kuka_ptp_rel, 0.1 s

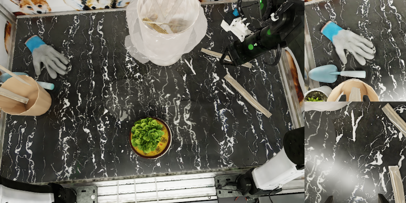R joints -2 111 108 -78 -19 -23, 400 -258 180, 12 32 -94, 42 -87 -24, 45. L joints 23 108 119 -74 19 33, 421 420 279, 52 -14 -84, -26 -97 0, 19. Camera 136 0 746, 24 -1 -97, -7 -100 -1

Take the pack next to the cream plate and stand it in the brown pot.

R: PTP_REL {A1 -0.99, A2 0.48, A3 0.52, A4 0.15, A5 0.22, A6 -5.00}
R: GRIP(44.6)
L: PTP_REL {A1 -0.44, A2 0.39, A3 -2.02, A4 1.82, A5 -0.58, A6 -0.25}
L: GRIP(0.0)
